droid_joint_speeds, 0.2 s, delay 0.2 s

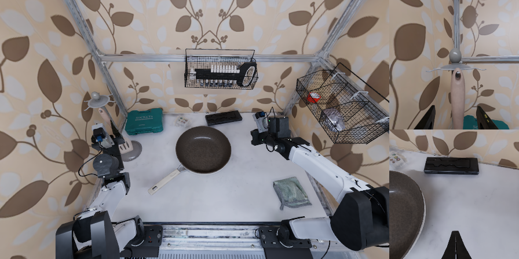R joints 10 83 60 -17 -4 -4, 415 -220 200, 74 20 -64, 27 -96 0, 0. L joints 17 68 24 66 -6 5, 340 428 348, 85 37 37, 41 -91 -5, 49. Camera -54 64 800, 63 1 -77, 1 -100 -1

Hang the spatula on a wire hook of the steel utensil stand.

[0.00, 0.00, 0.00, 0.00, 0.00, 0.00, 1.00, -0.02, -0.05, -0.02, -0.02, -0.02, 0.01, 0.48]
